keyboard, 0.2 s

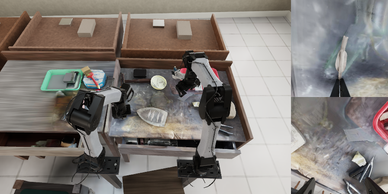R 223 775 563, 1 100 -1, 79 0 62, 78. L -136 904 467, -1 100 -1, 99 1 16, 3. Camera 917, 0 83 56, 100 0 0

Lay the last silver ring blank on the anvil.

R> x1 L> d1 r7 x3
